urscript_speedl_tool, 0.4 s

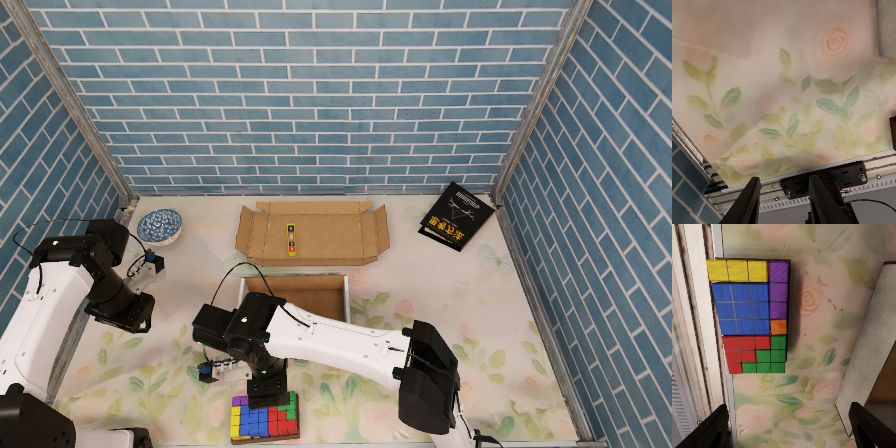R -115 751 246, -1 100 2, -13 -2 99, 83. L -385 719 340, 0 100 2, 95 1 -30, 36. Camera 895, 0 77 64, 100 0 0

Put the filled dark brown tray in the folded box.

speedl(in_tool([0.037, -0.059, 0.103, 0.03, -0.04, -0.01]), a=5) # right
rq_move(1) # right
speedl(in_tool([0.000, -0.001, 0.000, 0.00, 0.00, 0.00]), a=5) # left
rq_move(155) # left
